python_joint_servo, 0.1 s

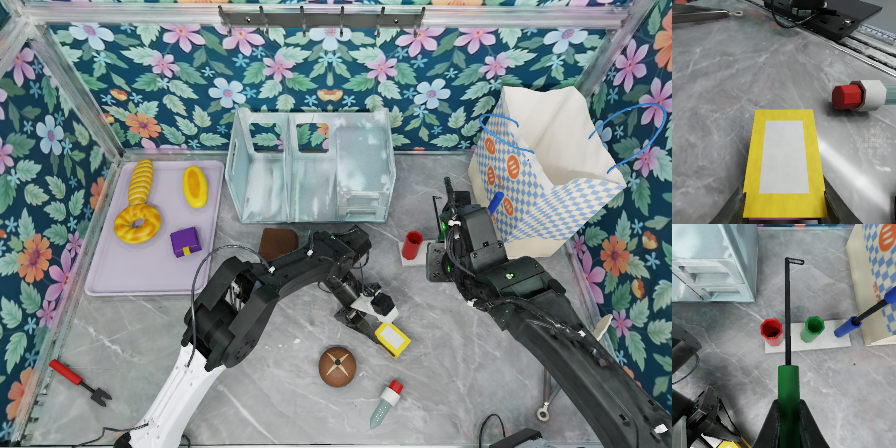R joints 22 75 65 -42 13 18, 340 -212 198, 63 0 -78, 0 -100 1, 14. L joints -42 142 107 -54 63 90, 247 -108 28, -60 -64 -48, -73 68 1, 43. Camera -5 -2 853, 53 -1 -85, 0 -100 1
right.servo_j([0.378, 1.312, 1.130, -0.729, 0.229, 0.306])
right.gripper.move(0.014)
left.servo_j([-0.726, 2.473, 1.868, -0.941, 1.095, 1.575])
left.gripper.move(0.043)

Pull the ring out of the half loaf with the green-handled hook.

right.servo_j([0.376, 1.308, 1.134, -0.726, 0.227, 0.305])
right.gripper.move(0.000)
left.servo_j([-0.730, 2.494, 1.870, -0.918, 1.091, 1.579])
left.gripper.move(0.032)
